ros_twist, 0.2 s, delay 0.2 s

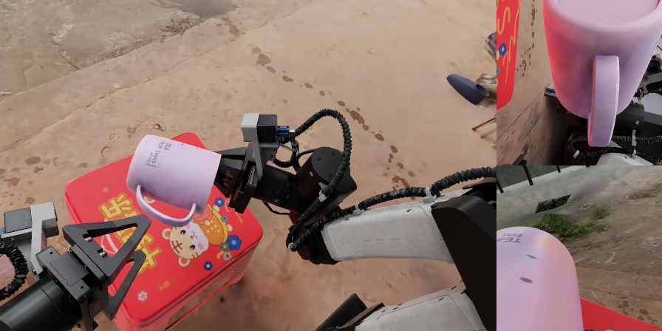R 369 -153 143, 76 65 -3, 62 -73 -27, 6. L 294 -17 167, 22 -95 -21, 19 -17 97, 78. Camera 202 13 544, 26 -48 -84, -55 -79 28

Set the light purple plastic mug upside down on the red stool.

right_twist: {linear: {x: 0.000, y: 0.000, z: 0.000}, angular: {x: 0.00, y: 0.00, z: 0.00}}
right_gripper: {position: 0.000}
left_twist: {linear: {x: 0.021, y: -0.059, z: -0.008}, angular: {x: 0.00, y: -0.01, z: 0.03}}
left_gripper: {position: 0.078}
